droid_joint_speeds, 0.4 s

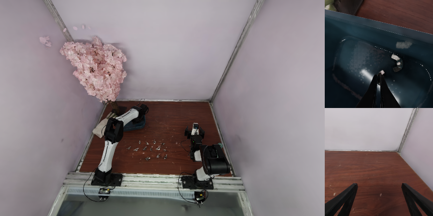R joints 3 89 11 68 10 -1, 363 -318 111, 97 -13 -22, -12 -99 7, 93. L joints -22 138 112 -61 -28 -53, 467 195 25, 21 40 -89, 54 -81 -24, 7. Camera -101 -86 930, 63 3 -77, 3 -100 -1

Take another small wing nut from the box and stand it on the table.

[0.00, 0.00, 0.00, 0.00, 0.00, 0.00, 0.01, 0.00, -0.05, 0.26, -0.31, 0.00, 0.00, 1.00]
